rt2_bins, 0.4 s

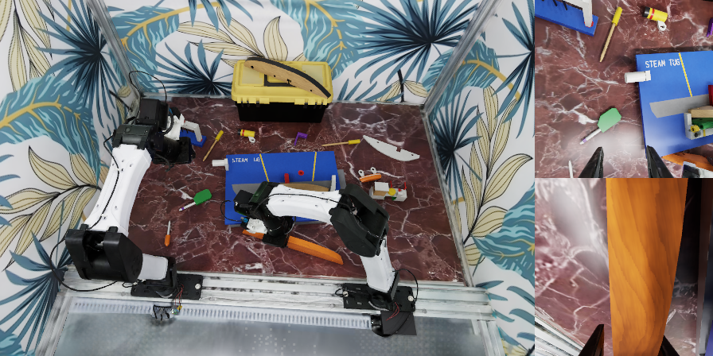R 146 -27 38, -7 -25 -97, 97 -25 0, 35. L 313 259 223, 42 -22 -88, -2 -97 24, 34. Camera -179 10 979, 50 2 -87, 5 -100 1

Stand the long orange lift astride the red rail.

0 127 128 128 128 127 129 158 128 128 128 128 128 128 158
